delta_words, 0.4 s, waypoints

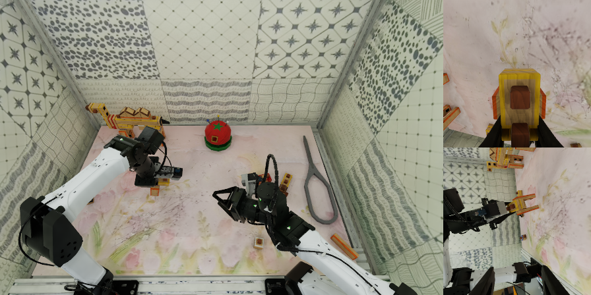R -10 652 326, -85 29 43, 29 95 -8, 50. L -246 708 431, -1 98 22, -1 22 -98, 31. Camera 869, 0 77 63, 100 0 0

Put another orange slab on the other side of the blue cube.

R right 0 tipaway 0 open 1 L left 15 down 10 away 15 tipnear 8 ccw 13 tipright 15 close 31
